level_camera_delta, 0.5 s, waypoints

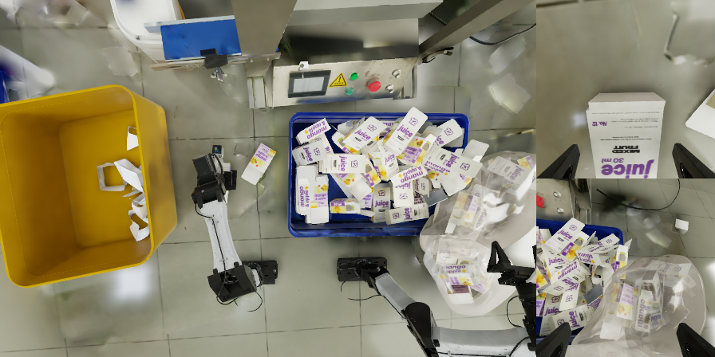R 681 648 -255, 17 64 75, 98 -20 -6, 95. L -113 1001 -94, 1 99 12, 100 0 -7, 84. Camera 1063, 6 99 -11, 100 -6 0

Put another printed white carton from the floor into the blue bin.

R500500500499500501500 L501518497496500500501
